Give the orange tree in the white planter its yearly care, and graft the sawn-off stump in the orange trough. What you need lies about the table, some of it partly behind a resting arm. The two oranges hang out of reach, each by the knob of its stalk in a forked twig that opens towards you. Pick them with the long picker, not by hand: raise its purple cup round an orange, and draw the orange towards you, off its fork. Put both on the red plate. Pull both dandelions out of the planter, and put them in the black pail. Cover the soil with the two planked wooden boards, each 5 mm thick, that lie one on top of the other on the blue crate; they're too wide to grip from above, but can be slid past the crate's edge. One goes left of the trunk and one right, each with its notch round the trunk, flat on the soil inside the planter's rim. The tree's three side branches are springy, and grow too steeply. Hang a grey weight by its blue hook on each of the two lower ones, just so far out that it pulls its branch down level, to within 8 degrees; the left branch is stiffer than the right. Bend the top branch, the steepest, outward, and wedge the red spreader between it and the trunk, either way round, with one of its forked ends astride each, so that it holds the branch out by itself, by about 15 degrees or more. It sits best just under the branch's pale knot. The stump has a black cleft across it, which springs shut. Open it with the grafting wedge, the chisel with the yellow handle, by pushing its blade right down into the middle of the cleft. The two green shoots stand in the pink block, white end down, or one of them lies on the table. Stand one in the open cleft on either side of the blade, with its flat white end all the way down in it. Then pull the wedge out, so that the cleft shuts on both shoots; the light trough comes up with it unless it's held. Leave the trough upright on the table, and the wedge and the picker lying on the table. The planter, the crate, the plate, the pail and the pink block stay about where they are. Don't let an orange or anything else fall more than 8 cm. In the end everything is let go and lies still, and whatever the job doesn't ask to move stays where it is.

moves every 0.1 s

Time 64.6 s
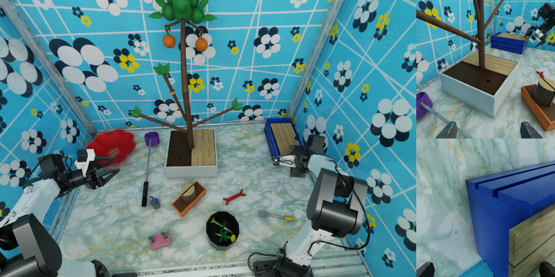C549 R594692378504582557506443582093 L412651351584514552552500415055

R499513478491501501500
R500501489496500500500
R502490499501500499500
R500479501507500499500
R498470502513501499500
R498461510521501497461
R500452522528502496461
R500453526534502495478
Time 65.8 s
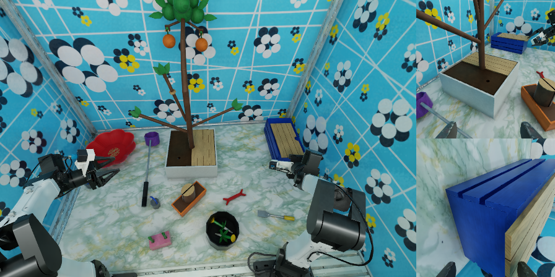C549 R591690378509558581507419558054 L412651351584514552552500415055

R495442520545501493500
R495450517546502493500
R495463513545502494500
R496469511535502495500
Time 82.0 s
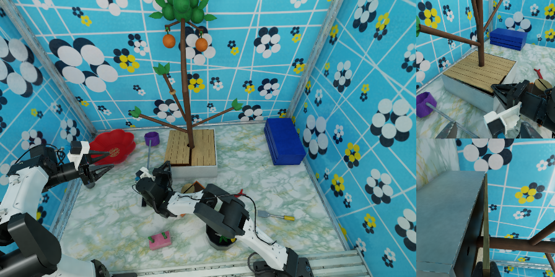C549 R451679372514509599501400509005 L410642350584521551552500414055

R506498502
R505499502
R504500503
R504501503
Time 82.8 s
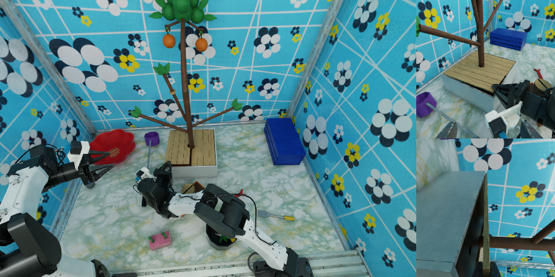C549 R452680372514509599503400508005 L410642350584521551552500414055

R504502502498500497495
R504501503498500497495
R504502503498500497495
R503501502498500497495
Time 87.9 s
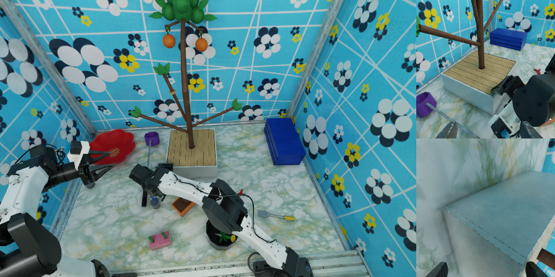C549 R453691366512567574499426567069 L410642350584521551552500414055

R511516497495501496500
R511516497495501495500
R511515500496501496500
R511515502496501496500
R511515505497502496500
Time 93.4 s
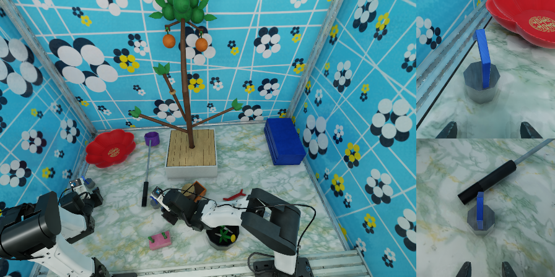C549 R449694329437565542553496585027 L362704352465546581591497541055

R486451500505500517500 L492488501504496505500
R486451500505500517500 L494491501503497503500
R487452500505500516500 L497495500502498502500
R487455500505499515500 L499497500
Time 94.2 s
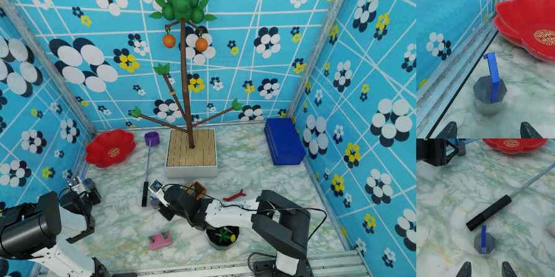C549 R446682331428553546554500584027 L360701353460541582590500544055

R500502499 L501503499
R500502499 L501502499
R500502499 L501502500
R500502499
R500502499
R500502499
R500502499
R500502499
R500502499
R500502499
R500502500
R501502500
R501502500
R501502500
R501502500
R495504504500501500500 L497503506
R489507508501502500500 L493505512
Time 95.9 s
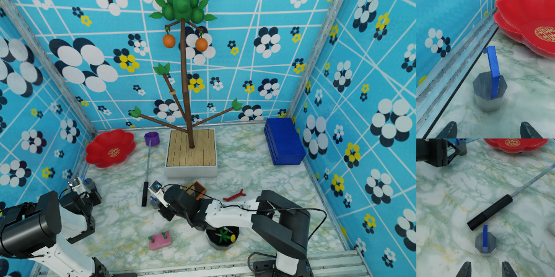C549 R446682330428553545553500585027 L360703352460543581590500544055

R483511511 L490506518
R479511513 L488502523
R480507512501502502500 L489499522503500502500
R483501511502502503500 L491498518503500502500
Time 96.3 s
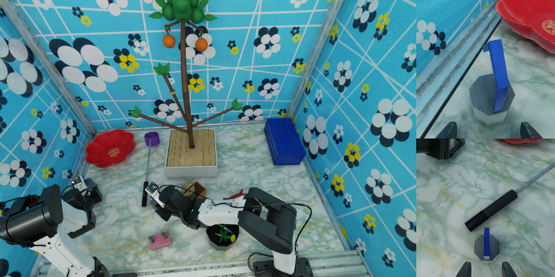C549 R442688332430556544553500585027 L358707357461545580590499544055

R484497511502502504500 L492495516503500502500
R485496511502502504500 L493493516503500502500
R486497511502502504500 L493493516503500502500
R487499511502501504500 L493495515503500502500
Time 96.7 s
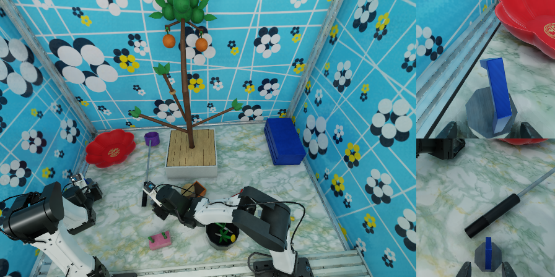C549 R439689333430556544553500585027 L356707360461544581590499544055

R489498510502501504500 L495497511
R489497510502501504500 L495497510
R489496510502501503500 L495495511503499501500
R489494509502502504500 L495493510503499501500
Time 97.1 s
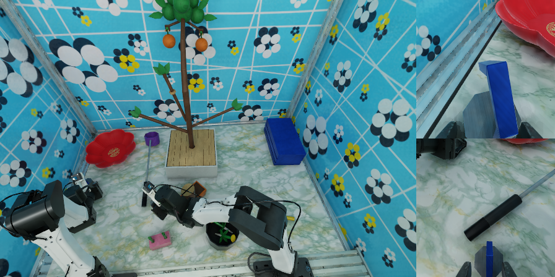C549 R438691334430556544553500585027 L356709362461544581590499544055

R491495508502502503500 L496493508
R494496508501501503500 L496494506
R494496508501501503500 L496494506
R494496508501501503500 L496494506
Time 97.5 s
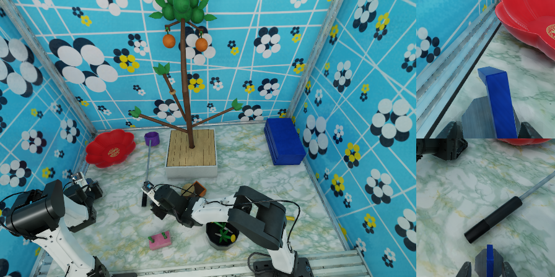C549 R437690334430555544553500585027 L355708363461544581590499544055

R494496507502501503500 L497494505
R495496506502501503500 L498496503
R497496504 L499498501
R498497503
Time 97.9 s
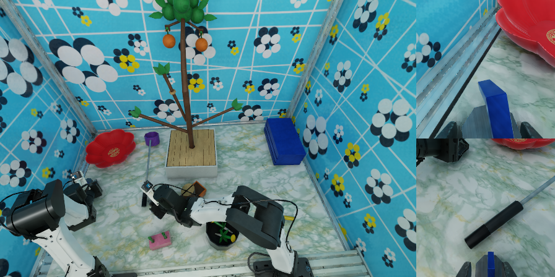C549 R436690335428553545553500585027 L355707363460543581590499544055

R499497502
hold
hold
R501501501
R501501501
R501501501
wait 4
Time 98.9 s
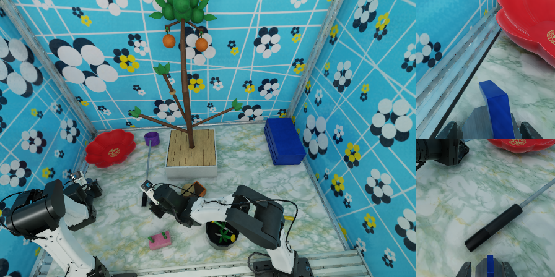C549 R435689335428552545553500585027 L355707363460543581589499545055

R501501501500501499473 L500499501500501501460
R501501500500500499473 L500499501500501501460
R501501500500500499490 L500499500500500500463
R500501500499500499495 L500500500500500500462
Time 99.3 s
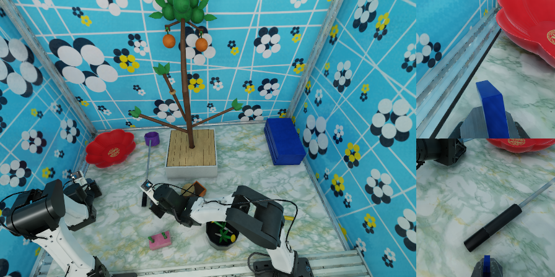C549 R436689335428552546554500584006 L355707363460542581590499545038

R500501500499500499495 L500500500500500500462
R500501500500500499495
R505493498498500497494 L501497498498500499490
R510485496497500494494 L502493496496500498490
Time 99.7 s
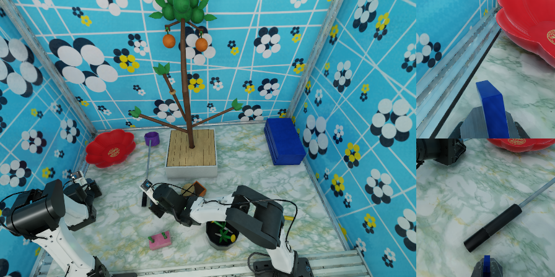C549 R435689335429554545554500584006 L355707363460543581589499545038

R515466495496500492495 L504481496495501498490
R520448494496500492494 L506469497496501500490
R517434496498500496494 L512465502497502503490
R512427497 L518470505497502505490
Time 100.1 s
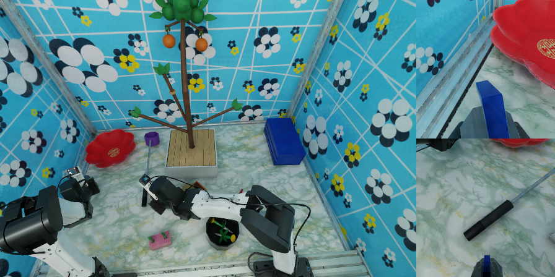C549 R439679335434561544554499584006 L357699364461545581590500543038

R510433497 L521478505495502506490
R509454496 L514486501496501505490
R514460501501502500494 L514483502496500506490
R517458506502505501494 L518480504497501507490
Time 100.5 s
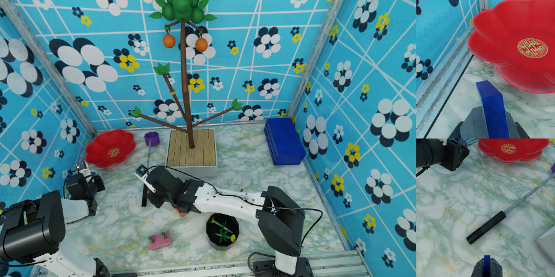C549 R441667335435562544555498583006 L365696365463547580592506539038

R520447511503507502494 L523475507498502508490
R517443512505507505494 L520475508499502508490
R522444516506509505494 L519474508499502508490
R529451519505512504494 L520475507499502508490
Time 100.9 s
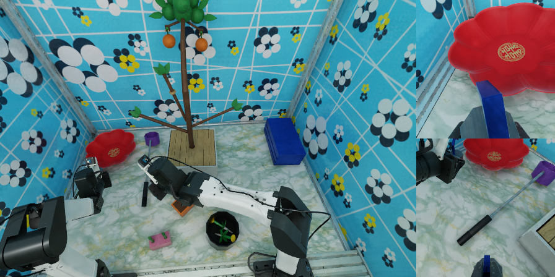C549 R445657340439561550561496579006 L374691368464547581593512534038

R534456524505515502494 L525472508498503508490
R530462520505513502494 L520475507499503507490
R532463520505514502494 L519473507499502507490
R535465521505515501494 L521474507499502507490
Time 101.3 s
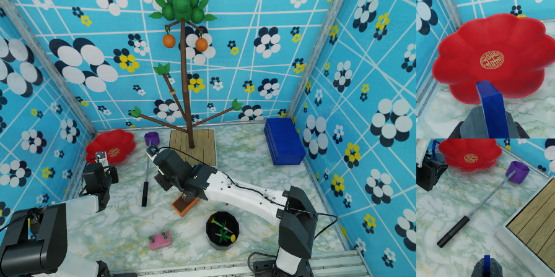C549 R453653347448561559570491571006 L383685371467546582594518527038

R540464525505517501494 L526472509499503508490
R533466520505514502494 L520475507500503506490
R532465519505513503494 L519474507500502507490
R532465519506514503494 L521473507499502507490
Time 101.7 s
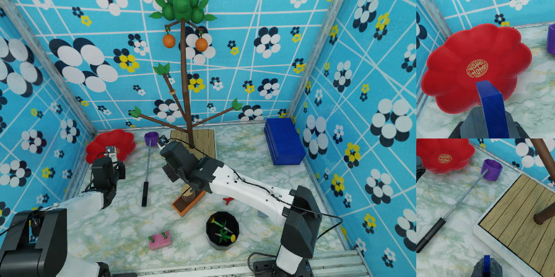C549 R462649355458561567578487561006 L392680374470546583595524521038

R534463523506515502494 L527468509499503508490
R534463522506516502494 L533465511500505508490
R532464520506515502494 L531465510500505509490
R528470516506513502494 L528468508499504509490
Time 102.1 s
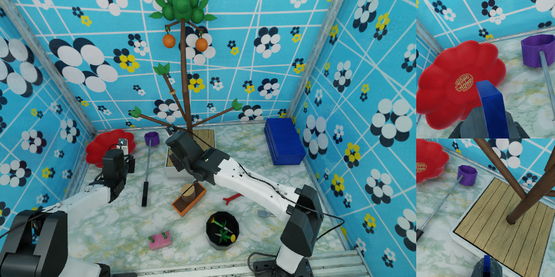C549 R471643362468559574585484549006 L405673378474545586594531512038

R527475514505512501494 L528469508499504509490
R526477514505513500494 L529469508498504509490
R525476515505513500494 L529470509498504509490
R529477519505515499494 L528472509498504508490
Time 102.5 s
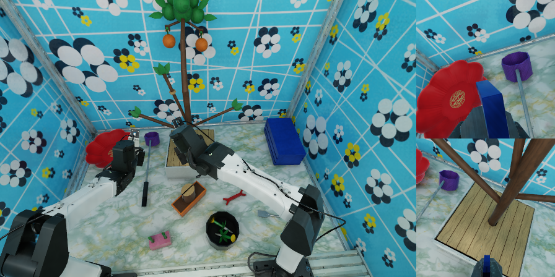C549 R477639367477557579590481540006 L417662382479542588593537505038

R533483522504517497494 L528477510498503508490
R537488525503518495494 L528481510497503507490
R530493519502515495494 L519488507497502506490
R530492520503515496495 L516486506498502505490
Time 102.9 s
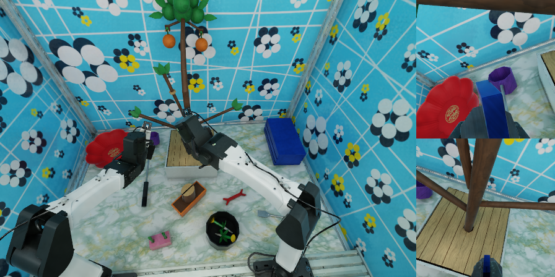C549 R486636374491555583594477526006 L428656385483542589591541498038

R529490521503515496494 L513486506499501505490
R529488523503515497494 L514484507500501504490
R525489518503513498494 L512487506501501503490
R521492514503511498495 L508490504
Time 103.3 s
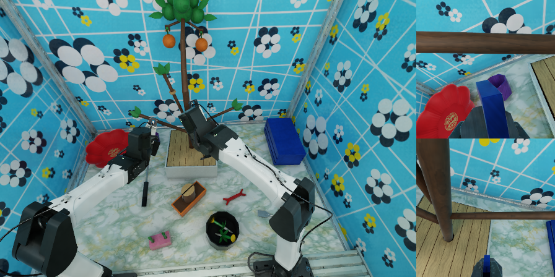C549 R493634381502554584595474514006 L433652387485541590590543495038

R517493510503509498494 L503493503
R515492510503508499494 L502493503
R515492509502508499494 L501492502501499502490
R514491508502507499494 L500492502
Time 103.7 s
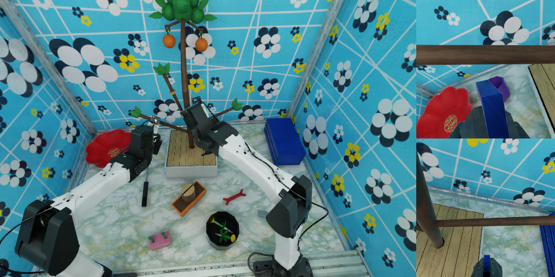C549 R496633385507553584596472509006 L435651388485541590590544495038

R512492506502507499494 L499493502
R511494505502506499494 L499493502
R510494505502506499494 L499494502
R510494506502506500494 L498495501
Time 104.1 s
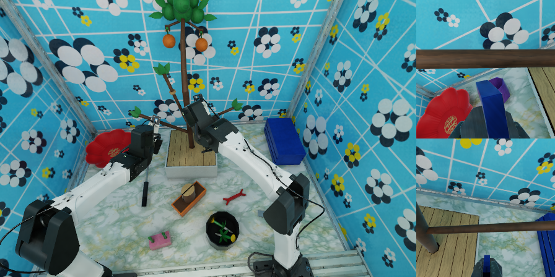C549 R497632387510553584596472506006 L436650388485540590589544495038

R509493504503505500494 L498496501
R508494501502504500494 L498496500
R507494500502504500494 L499497500
R506495499502503500494
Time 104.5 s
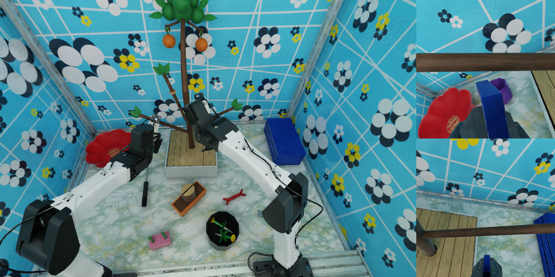C549 R498632388511552584596472504006 L435649389484540590589545496038

R506494499502503500494
R506494499502503500494
R505495499502503500494
R504495499
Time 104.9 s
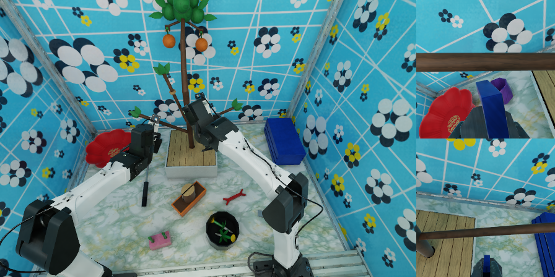C549 R499631388513552585596471502006 L435649389484540590589545496038

R503496499
R502497499
R501497499
R501498499
R501498499
R500497499
R501497499
R500498499
R500498499
R501498499
R500498499
R500498499
R500498499
R500498499
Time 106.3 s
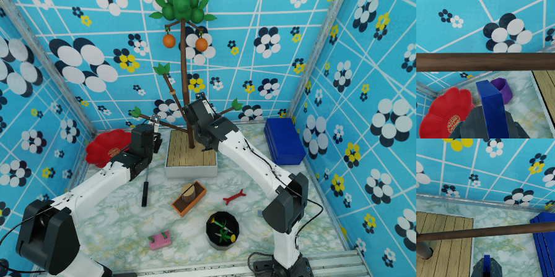C549 R499631388514551585596471501006 L435649389484540590589545496038

R500498499
hold
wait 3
R499501502 L498501502
R499501504499499499495 L497501504499499500490
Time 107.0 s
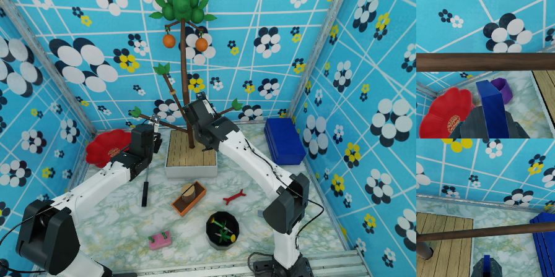C549 R499630388514551585596472501006 L435649389484540590589545496038

R499501507 L496500507
R499500510 L497500508
R498503511 L497501506498499500490
R496508512498498498495 L496502506
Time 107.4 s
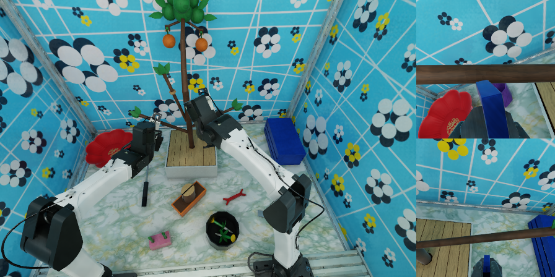C549 R501626389514549586596474499006 L436649391484540590589546496038

R494513512497498498495 L495501506
R492515512496498497495 L494501505
R492517512496498497495 L493502504
R492518510496498497495 L494503502
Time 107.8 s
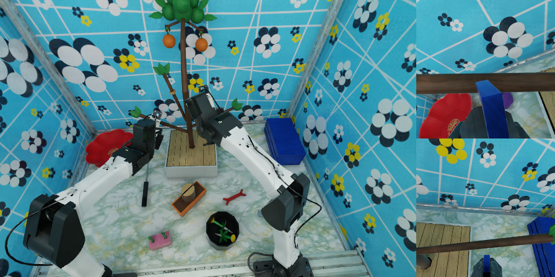C549 R501625390515548586597474498006 L436648392483540590589546496038

R493519508496498497495 L495503502
R492518507496498497495 L496503501
R492518507496498497495 L496502501
R492518507496497497495 L496502501
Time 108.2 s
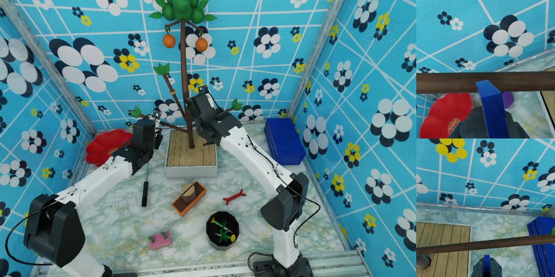C549 R501627391515549586596473499006 L435648392483541590589546496038

R493517506497498498495 L497501501
R495511506498498499495 L499501502
R498504505 L501500504
R499501507 L500499506
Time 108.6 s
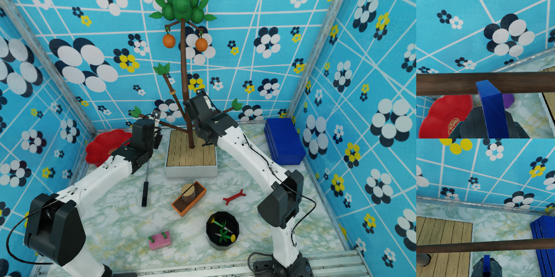C549 R500631392514552584596471502006 L435649393483541589589545496038

R499499509500500500495 L499499508
R498497508 L498499506
R499497507 L498499506
R500499506 L499499506
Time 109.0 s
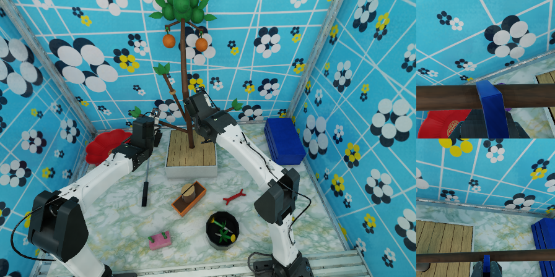C549 R499631395514551585596471502006 L434649396483541589589545496038

R501499505 L499499505
R501499506 L498499506
R500499507 L498499507
R500498506 L499499506
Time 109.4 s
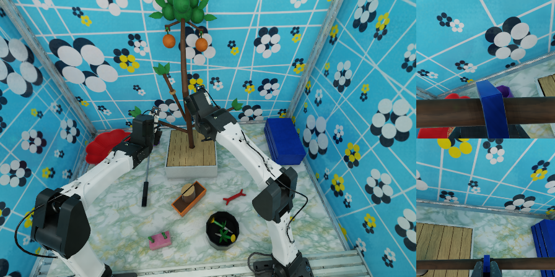C549 R499630397514551585596471501006 L434648398483541589589545496038

R500498506 L499499505
R500499505 L499499504
R500498504 L499499504
R500498503501500501494 L499498504
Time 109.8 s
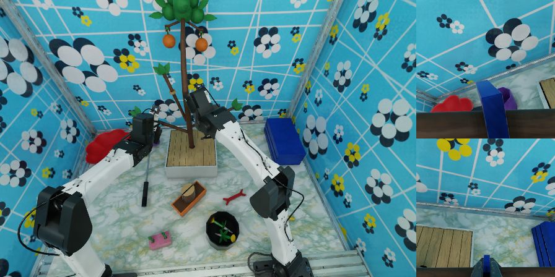C549 R499630399514551585596471501006 L433648399483541589589545496038

L499499502
hold
hold
hold
R500500502502500501495 L499501501501500500490
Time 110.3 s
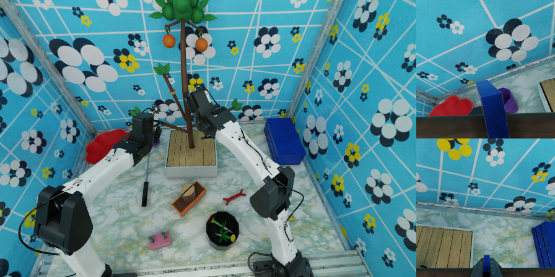C549 R499630399514552585596471502006 L433648400483542589589545496038

R500501503503500502494 L498503501502500500490
R501505503504500504494 L496508501
R503502501505500506494 L495512501503500499490
R503498499506499515494 L497522500503501491490
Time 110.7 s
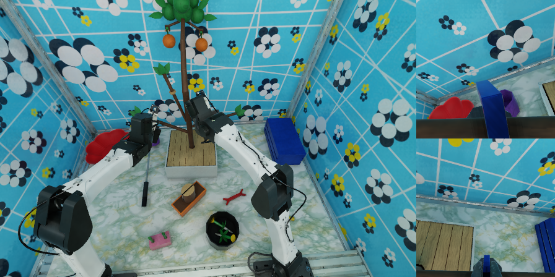C549 R499639400515554583595470503006 L432649400483540590589545497038

R503494500508498524495 L501529499503502483490
R506498499507499526494 L504531499504503478490
R508504499505500525494 L505529499504502476490
R508506499503500520494 L505528499504502476490
